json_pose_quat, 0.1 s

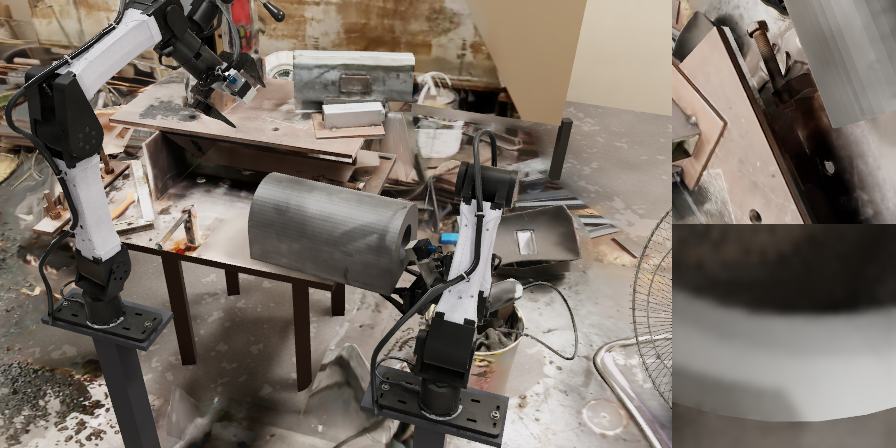R 315 -155 -23, 24 96 -13, 97 -23 7, 83. L 336 162 313, 39 -50 -78, -70 40 -60, 92. Camera -707 -382 845, 77 27 -57, 33 -95 0
{"right": {"position": [0.315, -0.155, -0.023], "rotation": [0.387, -0.577, -0.484, -0.533], "gripper": 0.083}, "left": {"position": [0.336, 0.162, 0.313], "rotation": [0.058, -0.440, 0.833, -0.329], "gripper": 0.092}}

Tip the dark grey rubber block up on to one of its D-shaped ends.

{"right": {"position": [0.318, -0.156, -0.002], "rotation": [0.379, -0.551, -0.498, -0.552], "gripper": 0.082}, "left": {"rotation": [0.058, -0.441, 0.833, -0.328]}}
